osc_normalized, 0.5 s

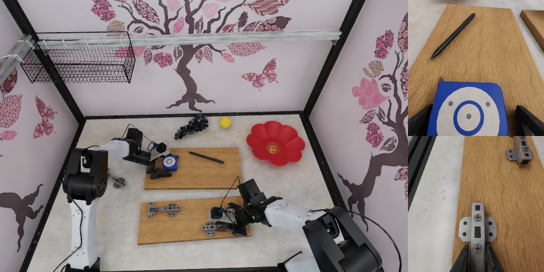R 170 -98 39, -4 72 -69, 100 5 0, 20. L 437 98 32, -1 -86 -50, -100 0 2, 91. Camera -115 -47 891, 63 -1 -77, -2 -100 -1

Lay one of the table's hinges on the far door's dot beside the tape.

[-0.001, 0.012, 0.011, 0.021, 0.000, 0.008, 0.06, 0.001, 0.001, -0.002, 0.000, 0.005, 0.007, -0.97]
